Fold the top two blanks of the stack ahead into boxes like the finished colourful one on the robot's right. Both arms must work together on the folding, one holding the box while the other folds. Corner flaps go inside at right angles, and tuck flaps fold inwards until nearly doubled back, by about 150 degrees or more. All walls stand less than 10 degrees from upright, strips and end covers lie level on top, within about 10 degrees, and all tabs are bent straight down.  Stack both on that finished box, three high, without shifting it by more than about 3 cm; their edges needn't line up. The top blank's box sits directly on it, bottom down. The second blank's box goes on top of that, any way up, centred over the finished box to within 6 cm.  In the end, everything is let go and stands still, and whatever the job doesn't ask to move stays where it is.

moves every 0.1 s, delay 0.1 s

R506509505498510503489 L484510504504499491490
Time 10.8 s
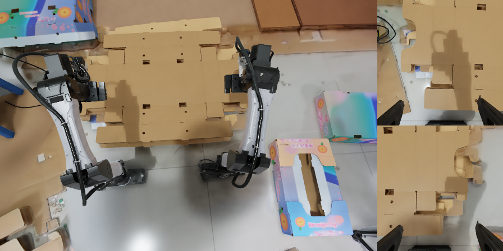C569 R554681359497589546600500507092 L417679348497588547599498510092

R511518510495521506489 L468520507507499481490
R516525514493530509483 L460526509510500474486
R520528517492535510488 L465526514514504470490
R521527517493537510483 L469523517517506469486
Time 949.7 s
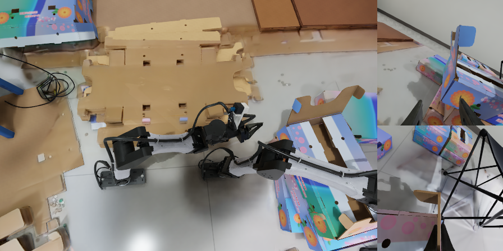C569 R672667246584553494522455413003 L574685324594494534529457414042

R502500498508498500498 L529499488501503496500
R501500500505498500498 L526497493501502497495
R501500502504498500498 L524493497501501497495
R500501501503499499498 L524493499
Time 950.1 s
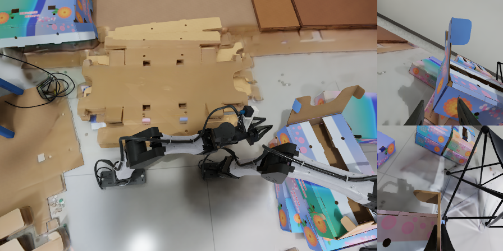C569 R672666245584554497522461411003 L583685322594490532525457413038

L522497498
R500502500 L519500497
R500503500 L517500497
R500503500 L516500497
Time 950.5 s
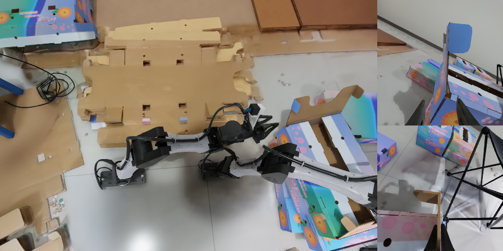C569 R672666246584554498523462410003 L588684324594488532524457413037

R500503500 L516499497
L516500497
L514501496
L511501496
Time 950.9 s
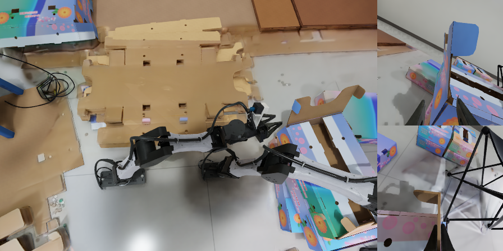C569 R673667245584554499523462410003 L591683324594488532524457413037

L509502495
L508501495
L508502495
L508502495
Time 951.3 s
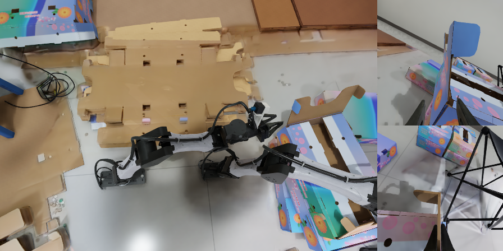C569 R673667245584553499523462410003 L592683325594488532524457413037

L506502495
L504501496
L502499498
hold
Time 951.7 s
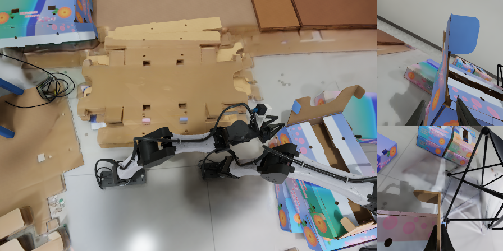C569 R672667245584553499523462410003 L593684323594489531524457413037

hold
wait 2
L505495501501501500500
L511488501503501500500
L516485502503501500500
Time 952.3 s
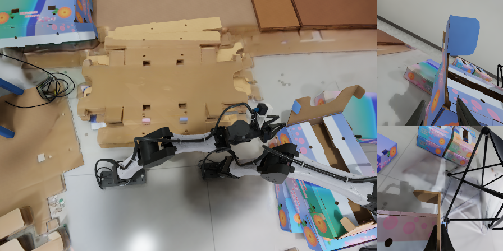C569 R672667245585553499523463410003 L595683324594489531524457413037

L518486503503501500500
L520491505503501500491
L521496506502501500491
L522498506501501500490
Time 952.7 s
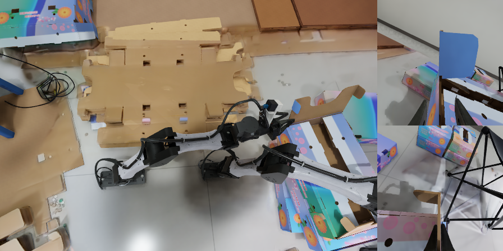C569 R672667245584553499523463410003 L601678325594488531524459412031

L522498507501501500494
L513497505
L505498502
L501498500501502500489
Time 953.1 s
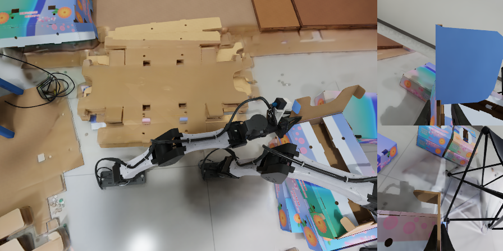C569 R672667245584554499523463410003 L608678327594488531524459412024

L500498500501502500489
L500500500501502500494
hold
hold
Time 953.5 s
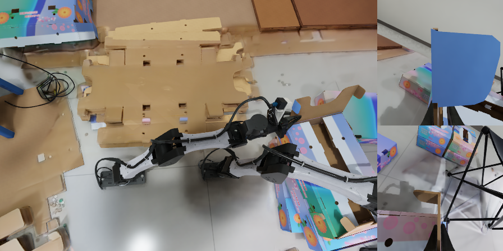C569 R672667245584554499523463410003 L608678326594488530523459412013

hold
hold
hold
hold
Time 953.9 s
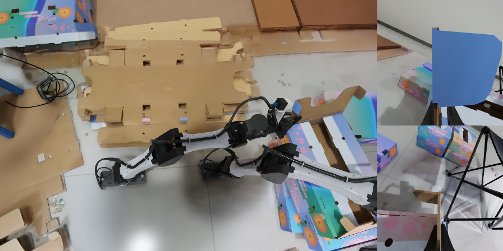C569 R672667245584554499523463410003 L608678326595488529522460411013

hold
L500501502
L500501502500499500494
L500501502500499500494
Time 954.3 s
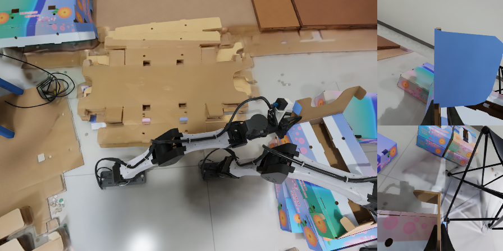C569 R672667245584554499523463410003 L608678326595488529522460411011

L499501502
L499500502
L499501502
L499502502
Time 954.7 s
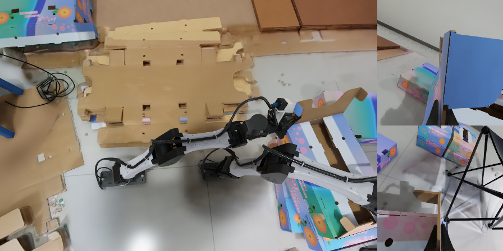C569 R672667245584554499523463410003 L608678326595487529522460411005

L499501502
L500502502
L500502501
L500502501
hold
L500502501499500501495
L500502501499500501495
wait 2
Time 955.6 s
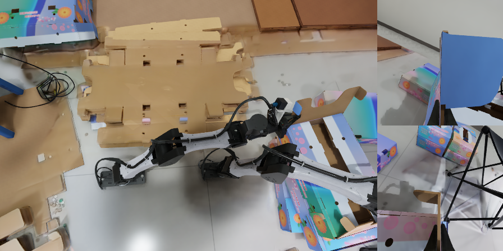C569 R672667245584554499523463410003 L608678326595487530523460411003

hold
hold
hold
R500498500 L500499499
R500497501499500500498 L500498499
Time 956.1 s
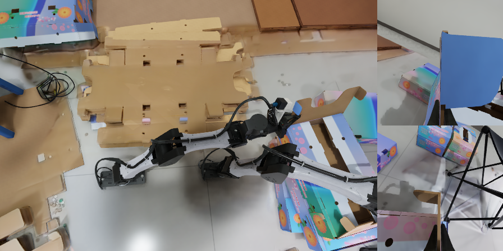C569 R672667245584554499523463410003 L608678326595488530523460411003

R500495501498500500498 L500495499
R500493501497500499498 L500492498
R500489502495500498498 L500487498501500500497
R500486503494499498498 L500483498
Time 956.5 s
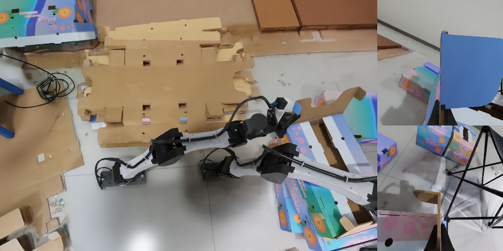C569 R672667245584554498522463410003 L608678327595489530523460411003

R499481504493499497498 L500478497
R498476504491499496498 L499475497502500498497
R499473505490499495498 L499471497503500497497
R500469506489499494498 L499467497503500497497
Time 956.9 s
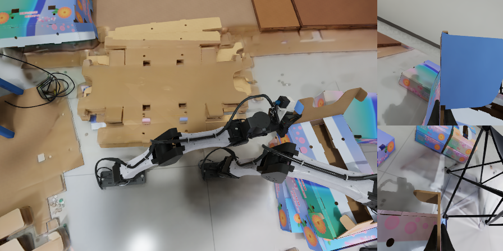C569 R672667246583556495522460411003 L609677326595492529523460411003

R500465506489499493498 L498464498504499496497
R500463506489498492498 L498463498504499495497
R499464506489498492498 L498466498504499495497
R499467505490498492498 L498468498504499495497
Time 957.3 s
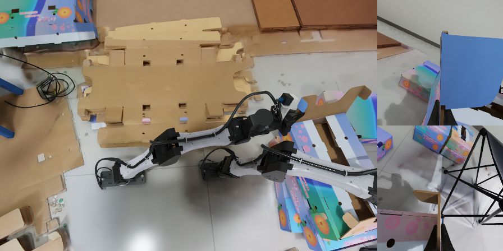C569 R671663247583555492522454414003 L609672326596493528524460411003

R499467505490498492498 L498470498504499495497
R499466505490498492498 L498470497504499495497
R499467504491498492498 L498472498504499495497
R498470504493498492498 L498475497504499495497
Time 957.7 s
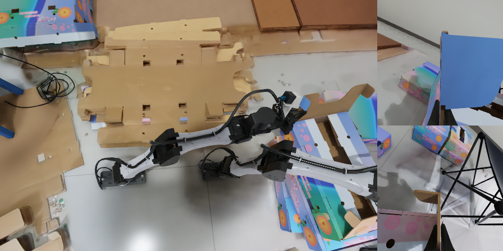C569 R672662248583555490522451416003 L609669326596493529524461411003

R498473503494498493498 L498478497504499495497
R498474503494498493498 L497480497504499495497
R499474504494498493498 L497479497503499495497
R498474503494498493498 L497480497503499495497
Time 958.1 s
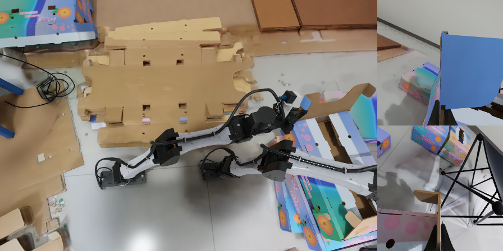C569 R672661248584554490522450416003 L609668326596493528524462411003

R498476503495498494498 L498481497503500495497
R498480503496499495498 L498483498502500496497
R498487502497499497498 L498489499
R500495501 L499495499
